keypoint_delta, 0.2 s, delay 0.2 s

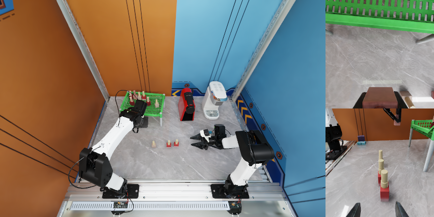R 187 796 388, -100 8 1, 1 3 100, 43. L -140 714 469, 0 89 45, 100 1 -3, 33. Camera 892, 0 77 64, 100 1 0

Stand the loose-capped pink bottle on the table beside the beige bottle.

R500500500500500505500499496 L515518450464495511531496508
